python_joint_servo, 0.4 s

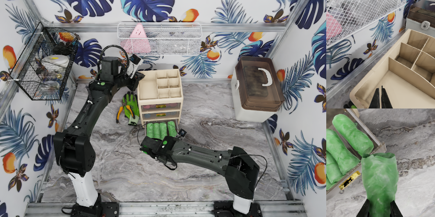R joints 62 108 82 -61 29 98, 242 -23 102, 44 -17 -88, -57 -81 -13, 26. L joints -12 111 105 -23 31 19, 530 113 295, 63 -64 -44, -73 -68 -4, 5. Camera -86 26 944, 56 -1 -83, -1 -100 1
right.servo_j([1.081, 1.880, 1.437, -1.061, 0.506, 1.714])
right.gripper.move(0.026)
left.servo_j([-0.204, 1.932, 1.835, -0.409, 0.535, 0.328])
left.gripper.move(0.005)

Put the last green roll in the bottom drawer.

right.servo_j([0.980, 1.889, 1.548, -1.002, 0.571, 1.165])
right.gripper.move(0.020)
left.servo_j([-0.202, 1.948, 1.822, -0.467, 0.529, 0.324])
